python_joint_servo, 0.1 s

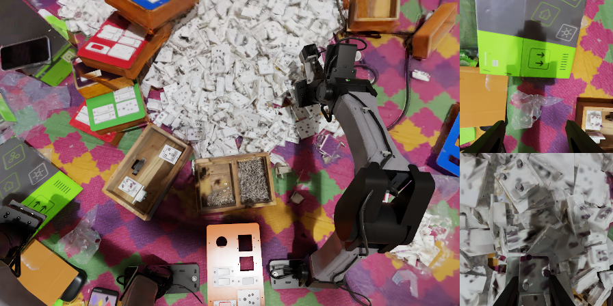R joints -6 116 90 -34 -9 -17, 501 -219 98, 50 11 -86, 22 -98 0, 32. L joints 58 73 70 -62 0 -1, 150 448 202, 21 36 -91, 86 -51 0, 65. Camera 149 7 769, 25 -1 -97, -4 -100 0
right.servo_j([-0.108, 2.021, 1.569, -0.595, -0.153, -0.291])
right.gripper.move(0.032)
left.servo_j([1.017, 1.275, 1.222, -1.081, 0.002, -0.020])
left.gripper.move(0.065)

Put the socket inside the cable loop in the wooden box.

right.servo_j([-0.022, 1.920, 1.524, -0.638, -0.164, -0.303])
right.gripper.move(0.000)
